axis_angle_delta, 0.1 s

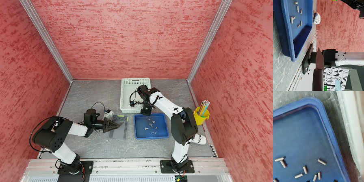R 316 -124 107, 9 7 -99, 96 -27 7, 24. L 218 65 103, -5 -99 -14, 2 -14 99, 10. Camera -133 -58 888, 64 -1 -77, -1 -100 0

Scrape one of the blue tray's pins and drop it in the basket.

right position: -3.3 -1.4 -1.3; rotation: -0.34 0.03 0.94 4.8
left position: 0.0 0.0 0.0; rotation: -0.11 -0.99 -0.02 0.1; gripper: 0.0
